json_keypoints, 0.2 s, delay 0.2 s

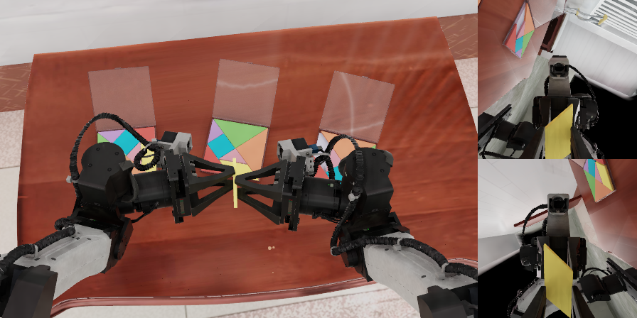R 243 -13 163, 17 98 -9, -40 -1 -91, 25. L 260 12 155, 20 -97 -10, 41 -1 91, 25. Camera 6 -6 858, 38 0 -93, 0 -100 0
{"right": {"points": [222.6, -130.7, 173.6, 252.5, -12.7, 183.6, 234.2, -13.3, 142.1]}, "left": {"points": [235.5, 128.9, 167.0, 269.2, 11.9, 176.2, 250.8, 12.2, 134.7]}}

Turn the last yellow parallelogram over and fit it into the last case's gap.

{"right": {"points": [223.0, -130.6, 173.9, 251.1, -12.7, 179.8, 236.3, -13.2, 146.4]}, "left": {"points": [235.5, 129.0, 167.1, 273.4, 11.9, 185.3, 246.9, 12.2, 125.6]}}
